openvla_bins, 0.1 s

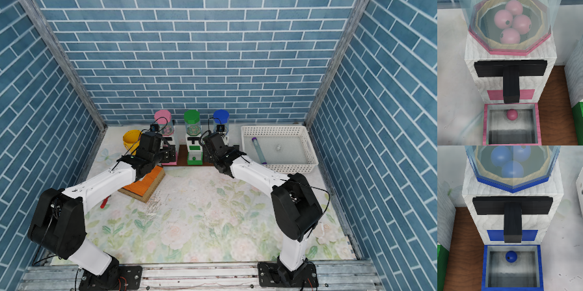R 12 20 905, 0 -20 98, 100 -1 -1, 92. L -239 17 896, 1 -22 97, 100 0 -1, 91. Camera 867, 0 -64 -77

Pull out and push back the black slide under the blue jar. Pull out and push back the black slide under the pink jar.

128 127 128 129 127 129 255 128 127 128 128 128 128 255
